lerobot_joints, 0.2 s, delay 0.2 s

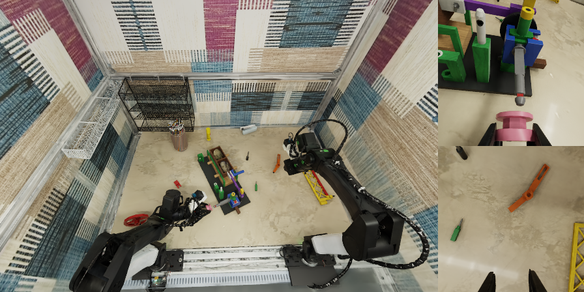R joints 6 79 68 -54 -1 -9, 324 -266 177, 41 6 -91, 25 -97 4, 31. L joints -21 65 8 19 43 18, 188 112 67, 29 -84 -47, -90 -41 17, 33. Camera -111 61 889, 62 -2 -78, -3 -100 0
{"right_j1.pos": 6.4, "right_j2.pos": 78.7, "right_j3.pos": 68.3, "right_j4.pos": -53.8, "right_j5.pos": -1.5, "right_j6.pos": -8.6, "right_grip.pos": 33, "left_j1.pos": -21.3, "left_j2.pos": 64.8, "left_j3.pos": 7.5, "left_j4.pos": 18.6, "left_j5.pos": 42.7, "left_j6.pos": 17.9, "left_grip.pos": 35}

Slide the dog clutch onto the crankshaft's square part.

{"right_j1.pos": 6.1, "right_j2.pos": 79.5, "right_j3.pos": 71.3, "right_j4.pos": -58.0, "right_j5.pos": -0.4, "right_j6.pos": -9.0, "right_grip.pos": 34, "left_j1.pos": -21.5, "left_j2.pos": 64.5, "left_j3.pos": 6.3, "left_j4.pos": 19.5, "left_j5.pos": 43.1, "left_j6.pos": 17.4, "left_grip.pos": 0}
